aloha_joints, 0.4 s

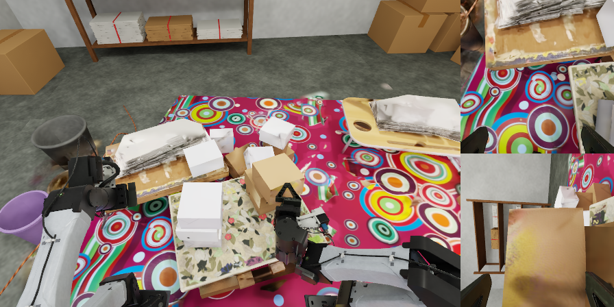R joints 61 72 20 44 69 94, 267 -149 412, 99 -14 -5, -6 -7 -100, 91. L joints 13 55 57 -58 0 0, 243 364 424, 55 13 -82, 22 -98 0, 92. Camera -128 1 1026, 68 3 -73, 3 -100 -2
[0.220, 0.965, 1.001, -1.007, -0.001, -0.004, 1.00, 1.067, 1.256, 0.346, 0.760, 1.201, 1.635, 0.99]

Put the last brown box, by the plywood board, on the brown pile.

[0.220, 0.965, 1.001, -1.007, -0.001, -0.004, 1.00, 0.999, 1.335, 0.437, 0.812, 1.153, 1.608, 1.00]
